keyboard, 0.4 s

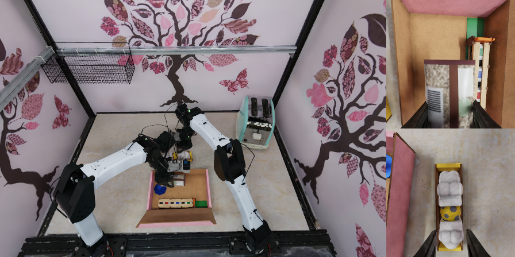R -72 782 546, -37 93 -7, -20 -1 98, 38. L -90 768 370, 34 93 -10, 4 -12 -99, 50. Camera 879, 0 76 65, 100 0 0

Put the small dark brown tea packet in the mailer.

L> d29 f8 w1 k1 x12
